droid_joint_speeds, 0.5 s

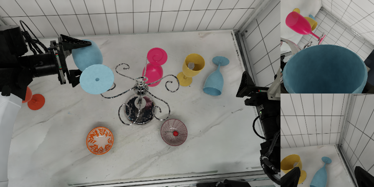R joints -10 55 45 0 1 -3, 357 -369 310, 97 -18 -19, -17 -98 5, 92. L joints 0 103 102 -39 71 -85, 427 140 354, 24 -95 -22, 58 -4 81, 79. Camera 162 26 802, 32 -5 -95, -8 -100 2

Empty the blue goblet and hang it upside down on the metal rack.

[0.00, 0.00, 0.00, 0.00, 0.00, 0.00, 0.00, -0.05, 0.29, -0.34, -0.01, 0.23, -0.61, 0.21]
